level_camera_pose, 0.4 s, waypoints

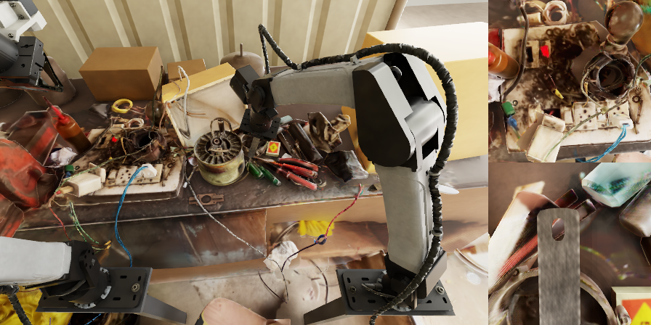R 40 500 497, -1 92 40, 95 13 -27, 39. L -355 239 365, 0 88 47, 100 1 -1, 24. Camera 552, -1 79 62, 100 1 0
R510625374499592540595513473039 L411560341500588547600501499024

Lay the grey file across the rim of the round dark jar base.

R511618374499592540596513474039 L411560341500588547600501499023
